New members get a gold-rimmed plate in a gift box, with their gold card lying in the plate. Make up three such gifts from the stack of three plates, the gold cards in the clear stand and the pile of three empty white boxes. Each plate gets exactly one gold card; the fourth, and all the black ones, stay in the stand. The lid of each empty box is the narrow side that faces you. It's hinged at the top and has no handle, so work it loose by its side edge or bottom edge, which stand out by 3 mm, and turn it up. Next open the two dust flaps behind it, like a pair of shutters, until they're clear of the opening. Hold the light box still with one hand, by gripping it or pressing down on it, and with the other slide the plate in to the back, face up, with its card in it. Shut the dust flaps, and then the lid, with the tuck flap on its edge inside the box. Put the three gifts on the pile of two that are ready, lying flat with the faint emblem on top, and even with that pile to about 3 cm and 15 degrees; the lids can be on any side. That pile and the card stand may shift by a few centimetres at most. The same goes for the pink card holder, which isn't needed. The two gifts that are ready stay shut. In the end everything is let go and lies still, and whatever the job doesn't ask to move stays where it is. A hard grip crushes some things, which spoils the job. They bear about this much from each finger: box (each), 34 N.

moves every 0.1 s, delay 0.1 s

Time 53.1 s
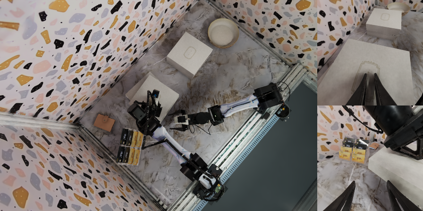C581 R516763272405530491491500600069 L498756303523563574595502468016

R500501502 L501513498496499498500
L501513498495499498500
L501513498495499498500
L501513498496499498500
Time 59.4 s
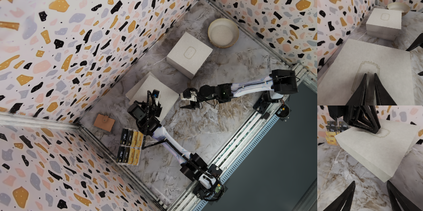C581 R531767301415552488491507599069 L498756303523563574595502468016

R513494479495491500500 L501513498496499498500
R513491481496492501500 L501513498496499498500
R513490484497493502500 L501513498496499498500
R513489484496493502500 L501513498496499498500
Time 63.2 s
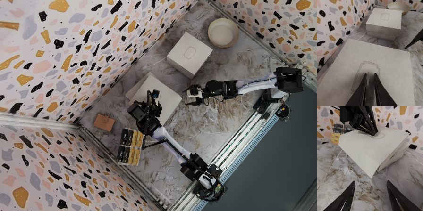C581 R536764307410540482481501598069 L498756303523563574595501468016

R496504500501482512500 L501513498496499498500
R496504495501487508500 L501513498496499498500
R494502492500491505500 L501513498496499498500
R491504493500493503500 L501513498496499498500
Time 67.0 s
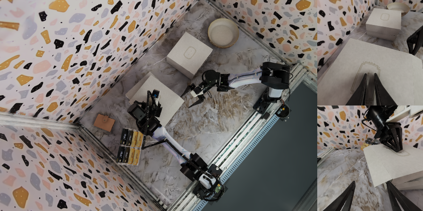C581 R536760299422518440440500580069 L498756303524563574595501468016

R495479497502501510500 L500513498496499498500
R498488496501501505500 L501513498496499498500
R499493496 L501513499496499498500
R500496497 L501513499496499499500
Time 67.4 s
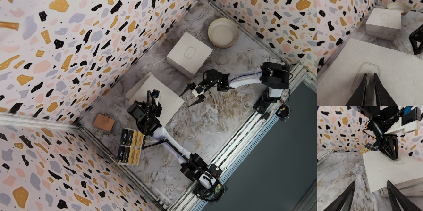C581 R535755298421512440440494579069 L498756303524563574595501468016

R500497498 L500513498496499499500
R500497499 L500513498496499498500
R501497499 L500513499496499498500
R501497500 L501513499496499499500
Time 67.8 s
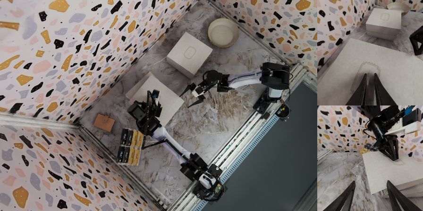C581 R535755298420512441440494580069 L498756303524563574595501468016

R501497500 L500513499496499498500
R502497500 L500513498496499498500
R502498499 L500513499496499499500
L501513499496499499500
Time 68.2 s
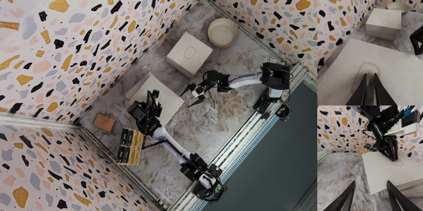C581 R535754298420511442441493580069 L498756303524563574595501468016

R501502500 L500513499496499498500
R501503500 L500513498496499498500
R498503501500503499500 L500513499496499498500
R495503502501506499500 L501513499496499498500
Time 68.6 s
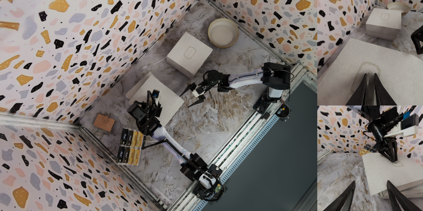C581 R535754298419511442441493580069 L498756303524563574595501468016

R495503502501506499500 L500513499496499499500
R494503503501507500500 L501513499496499498500
R493502505501509500500 L500513498496499498500
R494502505501507500500 L500513499496499499500
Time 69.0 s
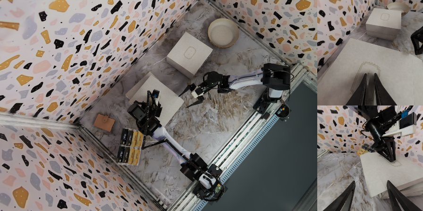C581 R533754298416512447446492584069 L498756303524563574595501468016

R496501504501505500500 L501513499496499499500
R497500504500503500500 L501513499496499498500
R498500503 L501513499496499498500
L501513499496499498500
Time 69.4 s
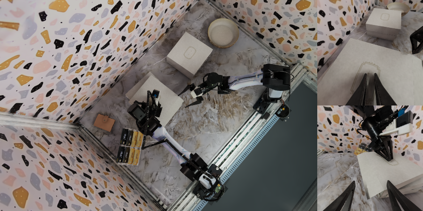C581 R532755299414513450449491586069 L498756303524563574595501468016

L501513499496499498500
L500513498496499499500
L500513498496499498500
L500513499496499498500
L500513499496499498500
L500513499496499498500
L500513499496499499500
L500513499496499499500
L500513499496499499500
R503508499499499496500 L500513498496499498500
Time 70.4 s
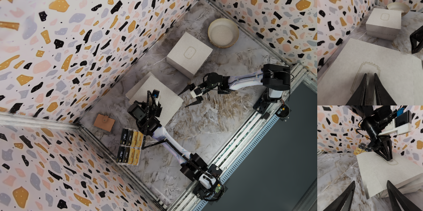C581 R532755299414513451450492586069 L498756303524563574595501468016

R506516498499497491500 L500513498496499498500
R513519490497491489500 L501513499496499498500
R519520481496486488500 L501513499496499498500
R524518473494481488500 L500513499496499499500
R528521468493477486500 L500513499496499499500
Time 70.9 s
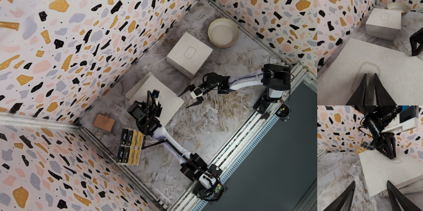C581 R534756298417515446445495583069 L498756303524563574595501468016

R523520467495487486500 L499513499496499499500
R517520465497497484500 L499513499496499499500
R512520465499507484500 L498513499496499500500
R508520467501513484500 L498513499496498500500
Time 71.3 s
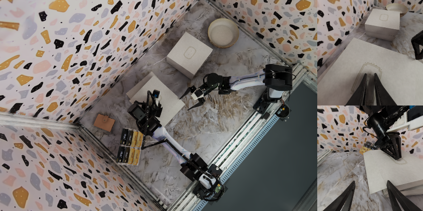C581 R536755291419518444443499582069 L499756303525563573595500468016

R502521476503519484500 L497514499496498500500
R493515493505526488500 L497513499496498500500
R488509498505530491500 L497513499496498500500
R484506499505531494500 L497513499496498500500
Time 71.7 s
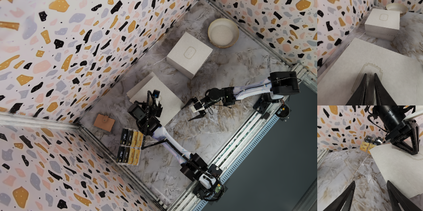C581 R536760281414530459458502590069 L499756303525563573595500468016

R478504493503531497500 L497513499496498500500
R472502491502531500500 L497513499496498500500
R466508491501530501500 L497513499496498500500
R466517494501527499500 L497513499496498500500
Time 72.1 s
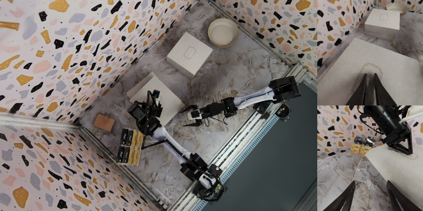C581 R529758273406529481481501598069 L499756303525563573595500468016

R474518501501522499500 L497513499496498500500
R477514505501515499500 L497513499496498500500
R479510506501510499500 L497513499496498500500
R479509502501506499500 L497513499496498500500
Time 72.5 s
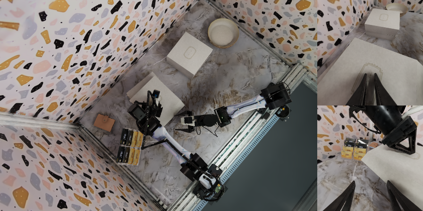C581 R522760271404528496496501600069 L499756303525563573595500468016

R482511501501504498500 L497513499496498500500
R486513500502503497500 L497513499496498500500
R488514500502502496500 L497513499496498500500
R488514500502501496500 L497513499496498500500
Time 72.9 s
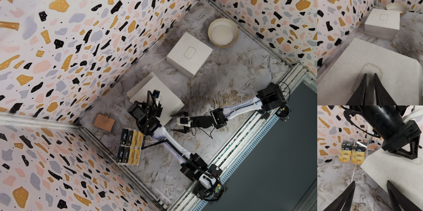C581 R517759271404528498499501600069 L499756303525563573595500468016

R489514500502501497500 L497513499496498500500
R489515500501501497500 L497513499496498500500
R490515501501501497500 L497513499496498500500
R492515502502501497500 L497513499496498500500
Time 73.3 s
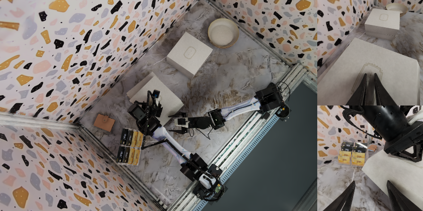C581 R514759270404528498499501600069 L499756303525563573595500468016

R494515502502501497500 L497513499496498500500
R496514503502501497500 L497513499496498500500
R496514503502501497500 L497513499496498500500
R496514503502501497500 L497513499496498500500
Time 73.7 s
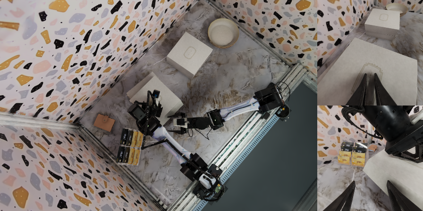C581 R514760270404528498499501600069 L499756303525563573595500468016

R496514503502501497500 L497513499496498500500
R497513504502501497500 L497513499496498500500
R499509504 L497513499496498500500
R499503504 L497513499496498500500
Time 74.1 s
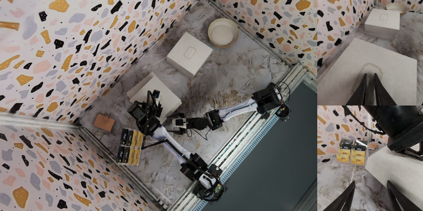C581 R513764269405531499499500600069 L499756303525563573595500468016

R498498503 L497513499496498500500
R498497503 L497513499496498500500
R499497502 L497513499496498500500
R500498501 L497513499496498500500
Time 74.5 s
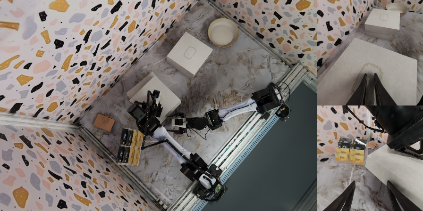C581 R513763270405531499499500600069 L499756303525563573595500468016

L497513499496498500500
L497513499496498500500
R515500497499501499500 L497513499496498500500
R529501495499503497500 L497513499496498500500
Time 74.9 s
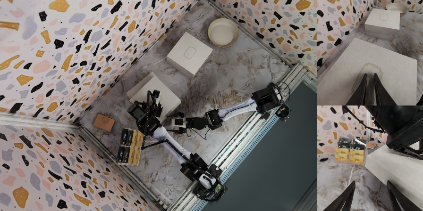C581 R513764271405531500500499600069 L499756303525563573595500468016

R536502493499503497500 L497513499496498500500
R538492502498504497500 L497513499496498500500
R537484511496505497500 L497513499496498500500
R537485523496506495500 L497513499496498500500
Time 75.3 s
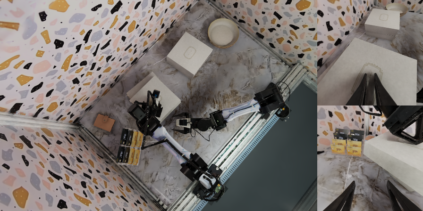C581 R524768272407538505504497600069 L499756303525563573595500468016

R537490529496507493500 L497513499496498500500
R537497533497508492500 L497513499496498500500
R539503534497508490500 L497513499496498500500
R532504536497507491500 L497513499496498500500
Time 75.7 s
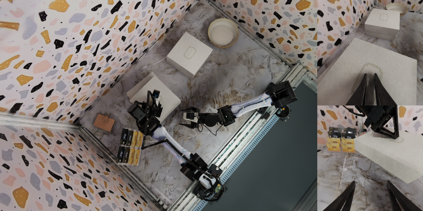C581 R534767282411544511511498599069 L499756303525563573595500468016

R523502535497506492500 L497513499496498500500
R514501528497504494500 L497513499496498500500
R506501519497501496500 L497513499496498500500
R501501510497499497500 L497513499496498500500
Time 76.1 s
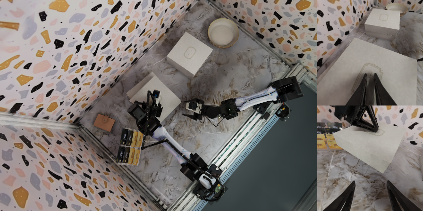C581 R537767293415549518519498598069 L499756303525563573595500468016

R497500506497498498500 L497513499496498500500
R496498503498497498500 L497513499496498500500
R493497499498497499500 L497513499496498500500
R493499497499497499500 L497513499496498500500
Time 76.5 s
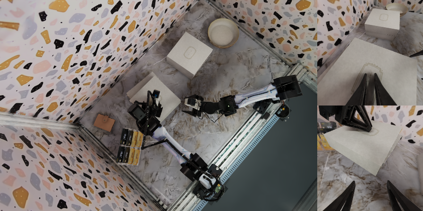C581 R535766297415549518520499598069 L499756303525563573595500468016

R493503495499497498500 L497513499496498500500
R493505496499497498500 L497513499496498500500
R493505497499497498500 L497513499496498500500
R494503497499497498500 L497513499496498500500
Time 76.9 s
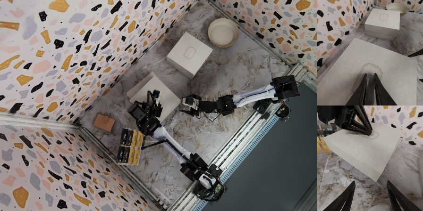C581 R532766297415549517520499598069 L499756303525563573595500468016

R497502496499497498500 L497513499496498500500
R499502495499497498500 L497513499496498500500
R501503494499497498500 L497513499496498500500
R501504494499497499500 L497513499496498500500
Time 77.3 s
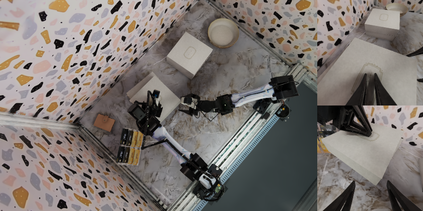C581 R531766298415550517519499598069 L499756303525563573595500468016

R501503495499497499500 L497513499496498500500
R501503495 L497513499496498500500
R501503495 L497513499496498500500
R501502497 L497513499496498500500
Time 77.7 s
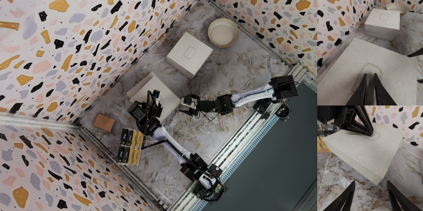C581 R531766297415550515518500598069 L499756303525563573595500468016

R501502498 L497513499496498500500
R502502499 L497513499496498500500
R502502499 L497513499496498500500
R502502499 L497513499496498500500
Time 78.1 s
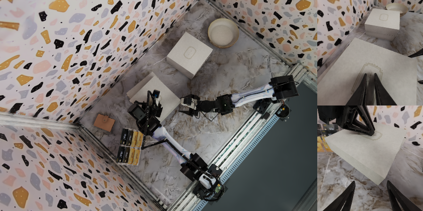C581 R531767297415551514517500599069 L499756303525563573595500468016

R502502500 L497513499496498500500
R501502500 L497513499496498500500
R501502500 L497513499496498500500
R501502500 L497513499496498500500
R501502500 L497513499496498500500
L497513499496498500500
L497513499496498500500
L497513499496498500500
L497513499496498500500
R500501495498498499500 L497513499496498500500
R500501490497495499500 L497513499496498500500
R500502486495493499500 L497513499496498500500
R499502484494491499500 L497513499496498500500
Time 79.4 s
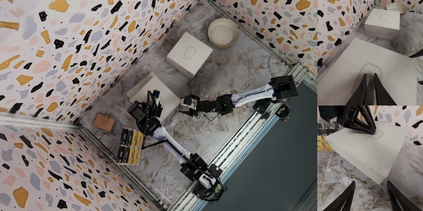C581 R531767295415551511514502599069 L499756303525563573595500468016

R499502483494490498500 L497513499496498500500
R499502481493490498500 L497513499496498500500
R499502483494491499500 L497513499496498500500
R499501485495492499500 L498513499496498499500
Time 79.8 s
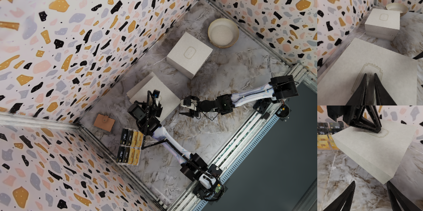C581 R531768294415552506510505599069 L499756303525563573595501468016

R499501487496493499500 L498513499496498499500
R499501487496494499500 L498513499496499499500
R500499487496494499500 L498513499496499499500
R500499487496494499500 L498513499496499499500
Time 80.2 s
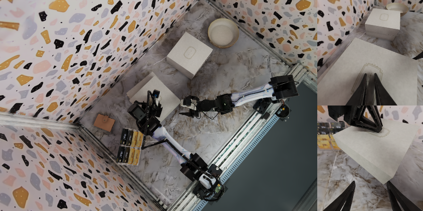C581 R531768293415552504509506599069 L499756303524563573595501468016

R502498487496493499500 L498513499496498499500
R503498487496493499500 L499513499496499499500
R504498486496493499500 L499513499496499499500
R505497485495493499500 L499513499496499499500
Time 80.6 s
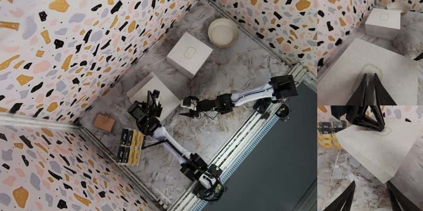C581 R531768291415553500505508600069 L498756303524563573595501468016

R506496488496494500500 L499513499496499499500
R507495490497495500500 L499513499496499499500
R507492491497495501500 L499513499496499499500
R506488492497496502500 L499513499496499499500
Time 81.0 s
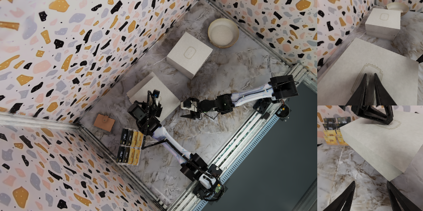C581 R533771289417556494500510599069 L498756303524563573595501468016

R506484493497497503500 L499513499496499499500
R505481494497497504500 L499513499496499499500
R505478494497497504500 L499513499496499499500
R505476494497497505500 L499513499496499499500
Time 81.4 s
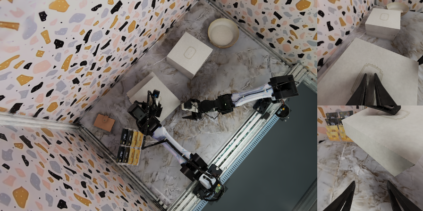C581 R535773287419558490497512599069 L498756303524563573595501468016

R503476496498498505500 L499513499496499499500
R502478498498499505500 L499513499496499499500
R500479498499500505500 L499513499496499499500
R500480499499500505500 L499513499496499499500
